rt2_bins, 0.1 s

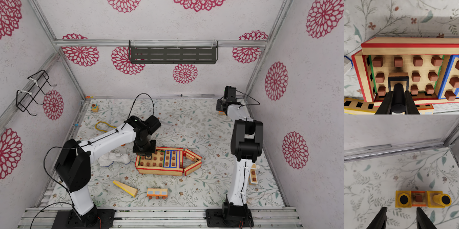R 588 -370 96, 70 -12 -71, -18 -98 0, 43. L 264 66 99, 3 -6 -100, -6 -100 6, 17. Camera -130 -65 890, 63 1 -77, 0 -100 -1

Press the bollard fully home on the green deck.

0 128 128 128 128 128 128 138 128 128 128 128 128 128 255
